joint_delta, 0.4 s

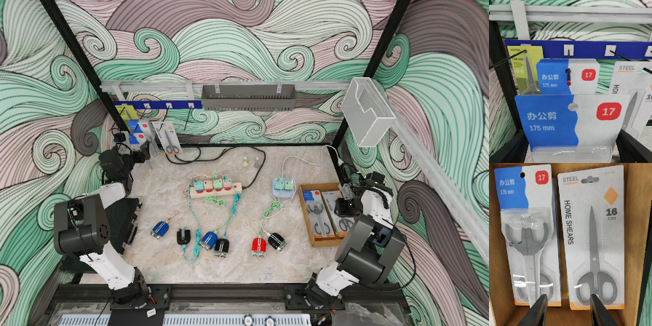R joints -34 92 67 -55 -11 -33, 281 -453 101, 24 8 -97, 2 -100 -7, 42. L joints 15 103 61 40 16 0, 531 401 250, 100 -1 -5, -1 -100 1, 84. Camera -108 -69 883, 64 1 -77, 0 -100 -1

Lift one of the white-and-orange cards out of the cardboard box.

R445483374741409425499 L497519535496494497495
